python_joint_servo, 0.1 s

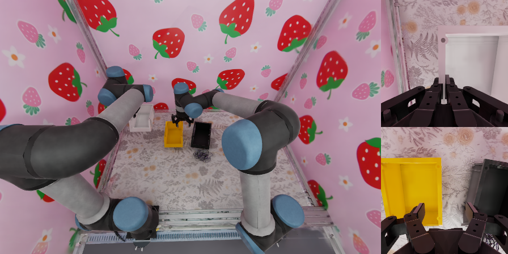R joints -153 -62 89 -116 -90 28, 511 112 135, -1 0 -100, 0 -100 0, 64. L joints -183 -83 102 -109 -90 -3, 528 415 218, 0 0 -100, 0 -100 0, 3. Camera -119 74 895, 63 -1 -78, -2 -100 0
right.servo_j([-2.662, -1.085, 1.546, -2.024, -1.571, 0.484])
right.gripper.move(0.064)
left.servo_j([-3.196, -1.448, 1.787, -1.910, -1.569, -0.051])
left.gripper.move(0.003)

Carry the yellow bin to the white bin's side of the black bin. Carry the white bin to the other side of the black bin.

right.servo_j([-2.664, -1.090, 1.547, -2.023, -1.570, 0.482])
right.gripper.move(0.070)
left.gripper.move(0.000)
